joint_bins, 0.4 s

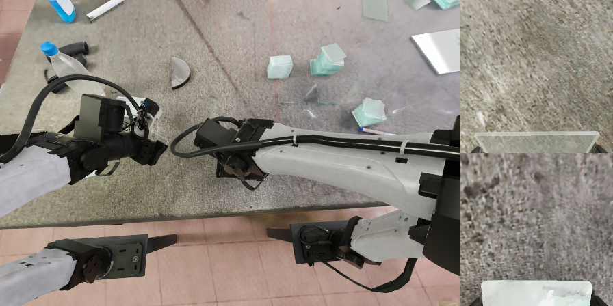R joints 54 103 63 -48 9 62, 207 -56 39, 15 -5 -99, -13 -99 3, 73. L joints -18 81 37 -16 7 14, 296 183 58, 45 -26 -86, -55 -84 -3, 73. Camera 60 -3 574, 35 -5 -94, -6 -100 3

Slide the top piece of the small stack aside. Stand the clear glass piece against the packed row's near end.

128 135 120 142 129 131 184 168 126 87 216 147 125 184
